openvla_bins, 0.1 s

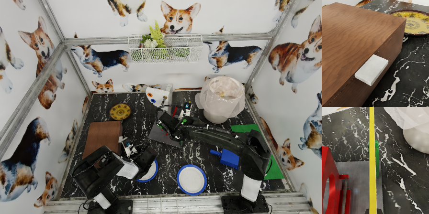R 120 71 849, 29 -23 93, 94 26 -23, 5. L -186 216 895, -57 -41 71, 81 -46 38, 0. Camera 894, -1 -63 -77

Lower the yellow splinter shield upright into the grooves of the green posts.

128 128 128 128 128 128 0 128 129 128 128 128 128 0
